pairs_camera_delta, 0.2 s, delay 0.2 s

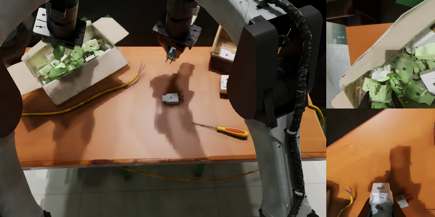R 28 -151 614, -6 40 91, 88 45 -14, 26. L -262 -161 586, -41 24 88, 91 18 38, 27. Camera 564, 1 -46 -89

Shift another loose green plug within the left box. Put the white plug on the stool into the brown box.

R: position x=+8 y=-6 z=-17 rotation rx=+0.0 ry=-0.5 rz=-0.3 grip=-26 | L: position x=-1 y=-3 z=-25 rotation rx=-1.3 ry=-0.1 rz=+0.0 grip=-27
